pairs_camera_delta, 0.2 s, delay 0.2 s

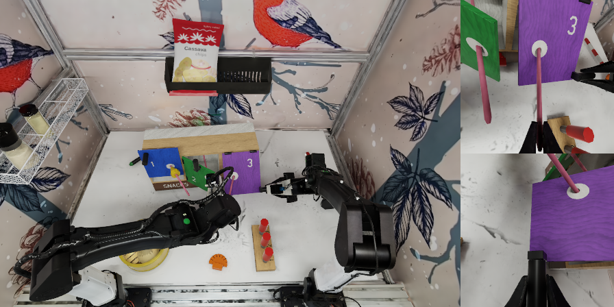R 144 130 871, -80 16 58, -9 -99 14, 18. L -13 158 759, 29 -15 95, 95 -11 -30, 5. Camera 883, 2 -63 -77

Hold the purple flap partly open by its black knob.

R: position x=+0 y=+0 z=+0 grip=-18 | L: position x=+1 y=-9 z=+13 rotation rx=+0.3 ry=-0.4 rz=+0.2 grip=-5
